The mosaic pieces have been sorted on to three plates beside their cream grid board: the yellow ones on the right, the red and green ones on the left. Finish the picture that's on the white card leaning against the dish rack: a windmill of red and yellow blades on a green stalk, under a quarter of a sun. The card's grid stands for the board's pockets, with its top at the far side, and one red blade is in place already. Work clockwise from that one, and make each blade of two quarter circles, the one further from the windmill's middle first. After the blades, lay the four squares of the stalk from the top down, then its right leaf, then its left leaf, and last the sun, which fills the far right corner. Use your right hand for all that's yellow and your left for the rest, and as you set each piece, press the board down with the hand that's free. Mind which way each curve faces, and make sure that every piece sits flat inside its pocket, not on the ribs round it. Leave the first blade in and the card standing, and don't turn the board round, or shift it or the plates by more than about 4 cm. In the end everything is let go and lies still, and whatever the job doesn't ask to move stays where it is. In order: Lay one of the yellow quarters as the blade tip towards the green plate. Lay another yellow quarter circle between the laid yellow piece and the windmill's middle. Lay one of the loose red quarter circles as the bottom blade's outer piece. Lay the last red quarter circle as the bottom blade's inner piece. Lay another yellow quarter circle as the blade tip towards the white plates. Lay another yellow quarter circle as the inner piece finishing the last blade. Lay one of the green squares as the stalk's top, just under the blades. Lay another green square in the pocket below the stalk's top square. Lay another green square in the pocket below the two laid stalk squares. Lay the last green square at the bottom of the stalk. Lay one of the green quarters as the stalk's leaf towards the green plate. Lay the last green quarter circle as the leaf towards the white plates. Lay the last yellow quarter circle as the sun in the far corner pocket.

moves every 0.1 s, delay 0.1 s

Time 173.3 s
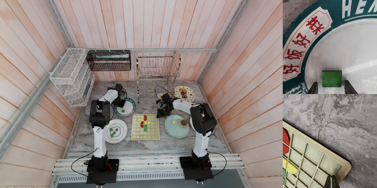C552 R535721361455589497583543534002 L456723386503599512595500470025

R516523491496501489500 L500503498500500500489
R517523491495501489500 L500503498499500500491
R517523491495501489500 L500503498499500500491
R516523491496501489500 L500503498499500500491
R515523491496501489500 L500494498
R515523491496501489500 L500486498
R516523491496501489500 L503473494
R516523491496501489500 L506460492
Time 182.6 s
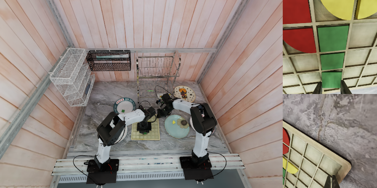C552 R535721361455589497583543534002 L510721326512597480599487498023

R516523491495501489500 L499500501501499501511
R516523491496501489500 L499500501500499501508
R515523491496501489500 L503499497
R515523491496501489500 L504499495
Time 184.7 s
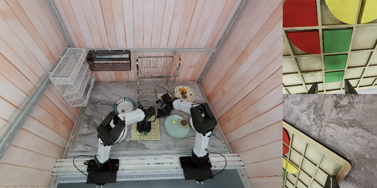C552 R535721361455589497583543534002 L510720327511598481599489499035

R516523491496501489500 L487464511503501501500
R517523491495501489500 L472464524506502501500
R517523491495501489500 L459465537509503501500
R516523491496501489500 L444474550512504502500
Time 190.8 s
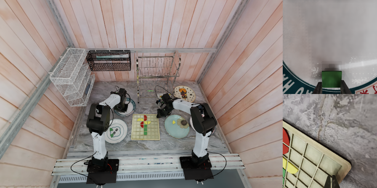C552 R535721361455589497583543534002 L462719372501600508599501485024

R516523491496501489500 L544447453496497496490
R516523491496501489500 L552452443495496496490
R516523491496501489500 L554462436494494495490
R517523491495501489500 L553472430492492495490
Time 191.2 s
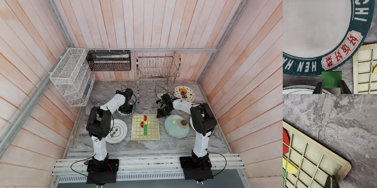C552 R535721361455589497583543534002 L478709358502600503599498484024

R517523491495501489500 L551481428490491495490
R516523491496501489500 L551484430491490495490
R515523491496501489500 L549487434491490495490
R515523491496501489500 L547490437492490495490
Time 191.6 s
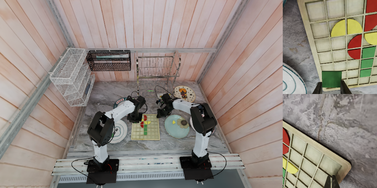C552 R535721361455589497583543534002 L496709337504600492599495486023

R516523491496501489500 L542495445492490495490
R516523491496501489500 L537500452493490495490
R516523491496501489500 L529506466494490494490
R516523491496501489500 L523513475495491495490
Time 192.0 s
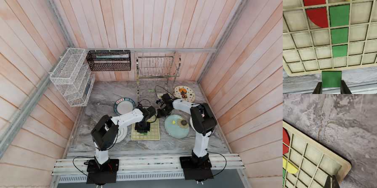C552 R535721361455589497583543534002 L508712320506599484599492491023

R516523491496501489500 L515516486496493496490
R516523491495501489500 L511516493498495497490
R516523491495501489500 L509507496499497497490
R516523491496501489500 L508499497500498496490
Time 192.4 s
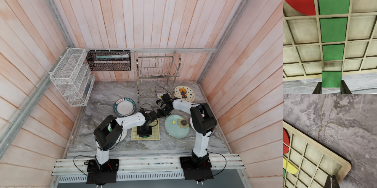C552 R535721361455589497583543534002 L509719318508598481600491497023

R516523492496501489500 L507493497501499496490
R516523492496501489500 L505492496
R516523491496501489500 L504491496
R515523491496501489500 L504491496
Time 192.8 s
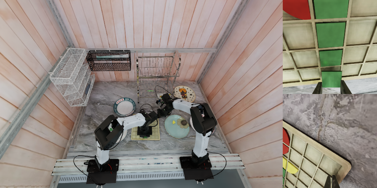C552 R535721361455589497583543534002 L510720318509598482599490497023

R516523491496501489500 L503491497
R516523491496501489500 L502491498
R516523491496501489500 L501492499
R516523491496501489500 L501493500
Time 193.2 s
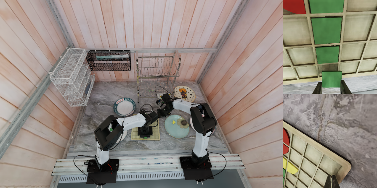C552 R535721361455589497583543534002 L511719317511598482599488498023

R516523491496501489500 L500496500
R516523491495501489500 L499499499
R516523491495501489500
R516523491496501489500
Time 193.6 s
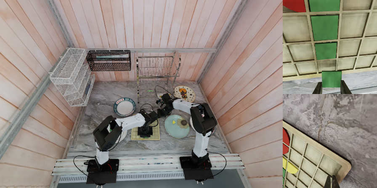C552 R535721361455589497583543534002 L511718317511598482599488498023

R516523492496501489500
R516523492496501489500
R516523491496501489500
R515523491496501489500 L501503501500499500490
R516523491496501489500 L501506501
R516523491496501489500 L501508501
R516523491496501489500 L501510501
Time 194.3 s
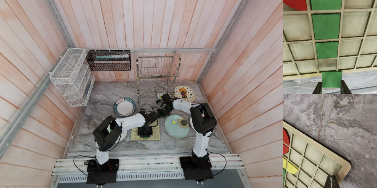C552 R535721361455589497583543534002 L511718317511598482599488498023

R516523491496501489500 L500512501
R516523491496501489500 L500513500
R516523491495501489500 L500512500
R516523491495501489500 L500511500
